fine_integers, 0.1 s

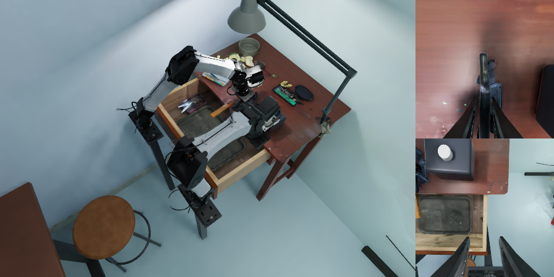R 299 -207 170, 32 1 -95, 0 -100 -1, 50. L 485 51 20, 31 0 -95, 0 -100 0, 27. Camera -129 -483 1002, 29 41 -87, 81 -58 -1
29872,-20715,16961,-30863,-18,-5149,4991,48529,5097,2017,30985,-50,4955,2650

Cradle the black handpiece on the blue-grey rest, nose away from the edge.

29870,-20719,16967,-30868,-2,-5137,5052,48356,5096,3402,30916,-36,5055,3245
